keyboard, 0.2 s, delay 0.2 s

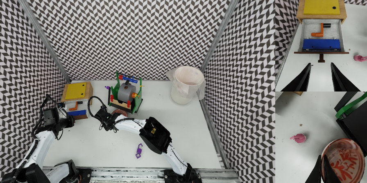R -184 831 429, -17 82 55, 84 -18 52, 6. L -445 770 400, -10 76 64, 99 0 15, 50. Camera 887, -1 78 63, 100 1 0

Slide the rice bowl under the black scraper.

R> d2 f2 w3 x6
